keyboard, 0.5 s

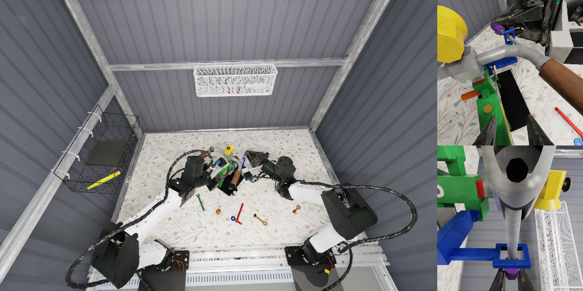R 129 683 514, -73 0 69, -1 -100 -1, 14. L 8 700 418, 69 50 52, 53 14 -84, 34. Camera 898, -1 77 64, 100 1 0

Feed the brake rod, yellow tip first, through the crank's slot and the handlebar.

R> a5 s11 e1 x3
